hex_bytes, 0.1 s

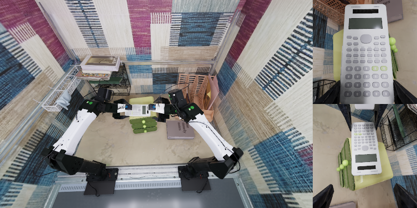R -11 550 404, -74 57 37, 6 -49 87, 90. L -193 600 440, 58 72 38, 0 48 -88, 78. Camera 893, 0 77 64, 100 0 0

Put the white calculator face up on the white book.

80C80080780080080000780780180480081080743D
